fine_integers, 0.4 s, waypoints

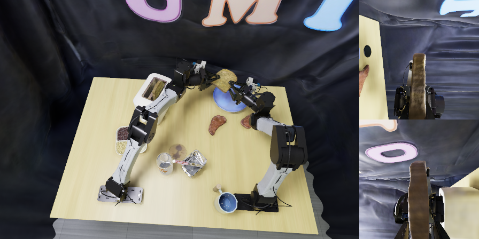R 495 -172 238, 64 76 8, 3 8 -100, 29. L 528 -113 242, 18 -98 -2, 2 -2 100, 14. Camera -100 44 1002, 46 1 -89, 6 -100 1
49494,-17220,23798,-14180,5435,-5416,2919,52826,-11282,24154,15849,1592,1332,1432

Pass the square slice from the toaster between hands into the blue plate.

49569,-17236,23785,-14151,5374,-5452,2229,52815,-11277,24088,15892,1666,1260,1260
